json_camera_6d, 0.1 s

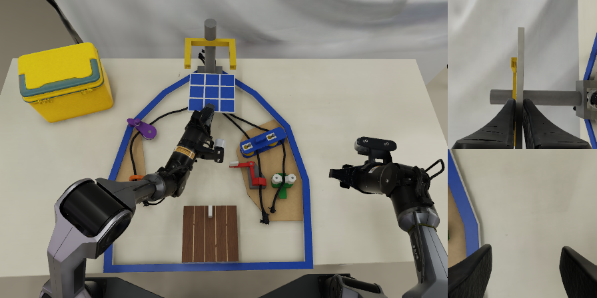R 326 74 769, 1 8 100, 98 19 -3, 54. L -36 -101 807, 40 -83 39, -4 41 91, 5. Camera 857, 5 -42 -90
{"right": {"position": [0.326, 0.074, 0.769], "rotation": [0.188, -0.979, 0.079, 0.982, 0.187, -0.027], "gripper": 0.054}, "left": {"position": [-0.036, -0.101, 0.807], "rotation": [0.914, 0.385, -0.132, -0.043, 0.413, 0.910], "gripper": 0.005}}

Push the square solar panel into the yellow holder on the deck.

{"right": {"position": [0.326, 0.074, 0.769], "rotation": [0.189, -0.979, 0.079, 0.982, 0.187, -0.026], "gripper": 0.055}, "left": {"position": [-0.038, -0.104, 0.806], "rotation": [0.916, 0.380, -0.128, -0.044, 0.412, 0.910], "gripper": 0.000}}
